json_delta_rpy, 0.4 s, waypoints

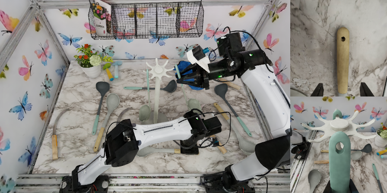R 289 -84 368, 0 95 -33, 100 0 0, 19. L 140 -143 71, 3 -8 -100, -100 6 -3, 44. Camera -106 31 835, 56 1 -83, 0 -100 -2

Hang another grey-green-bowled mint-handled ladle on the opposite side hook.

{"right": {"position": {"x": 4.0, "y": 4.0, "z": -8.0}, "rotation": {"roll": -0.2, "pitch": 1.3, "yaw": 0.4}, "grip": 0.00}, "left": {"rotation": {"roll": -0.4, "pitch": 0.2, "yaw": 0.2}, "grip": 0.49}}
